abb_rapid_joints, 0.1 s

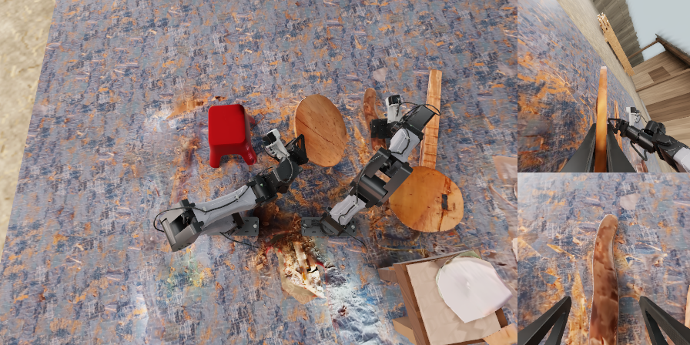R joints -40 103 69 -26 -27 -39, 380 -393 103, 63 7 -77, 11 -99 -1, 88. L joints -61 62 33 15 -38 -65, 259 -66 249, 91 -37 -18, -7 -59 80, 11. Camera -119 2 1122, 29 7 -96, 1 -100 -7
T_ROB_R: MoveAbsJ [-39.9,103.1,69.3,-26.3,-27.0,-39.2], vmax, fine, tool0;
T_ROB_R: g_MoveTo 88.0;
T_ROB_L: MoveAbsJ [-61.2,62.0,33.5,14.8,-38.2,-64.6], vmax, fine, tool0;
T_ROB_L: g_MoveTo 10.5;

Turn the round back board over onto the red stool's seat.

T_ROB_R: MoveAbsJ [-40.0,104.0,68.3,-24.3,-27.6,-39.3], vmax, fine, tool0;
T_ROB_R: g_MoveTo 88.4;
T_ROB_L: MoveAbsJ [-62.8,60.4,37.0,15.2,-45.5,-61.0], vmax, fine, tool0;
T_ROB_L: g_MoveTo 0.0;
